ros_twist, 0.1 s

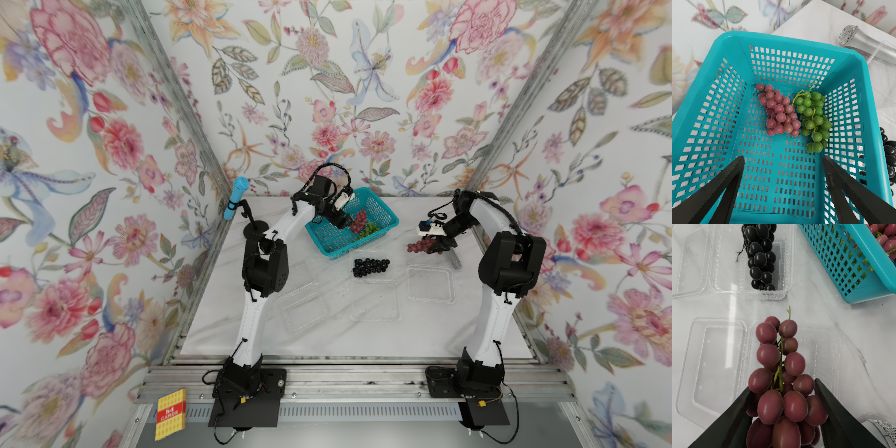R 419 -287 97, -4 51 -86, 100 2 -3, 55. L 537 25 125, 36 -58 -73, -80 -59 8, 81. Camera -58 59 797, 64 0 -77, 0 -100 0

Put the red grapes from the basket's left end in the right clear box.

right_twist: {linear: {x: -0.003, y: -0.001, z: 0.002}, angular: {x: 0.00, y: 0.00, z: 0.00}}
right_gripper: {position: 0.050}
left_twist: {linear: {x: 0.010, y: -0.022, z: -0.024}, angular: {x: 0.00, y: 0.00, z: 0.00}}
left_gripper: {position: 0.082}
